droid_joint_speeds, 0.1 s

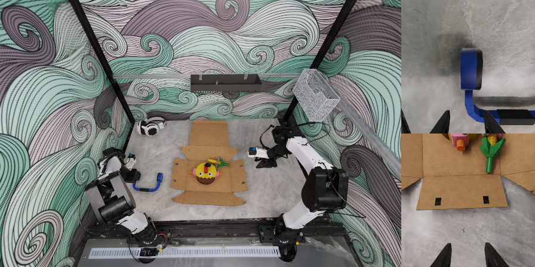R joints -1 95 76 -70 -27 -86, 299 -231 140, 3 46 -89, 100 -7 0, 36. L joints 32 90 58 -52 5 34, 249 440 63, 12 -2 -99, -6 -100 1, 36. Camera -128 62 890, 65 0 -76, -1 -100 -1

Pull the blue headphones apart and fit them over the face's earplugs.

[0.00, 0.00, 0.00, 0.00, 0.00, 0.00, 0.59, 0.02, 0.05, -0.07, 0.12, 0.00, 0.02, 0.59]
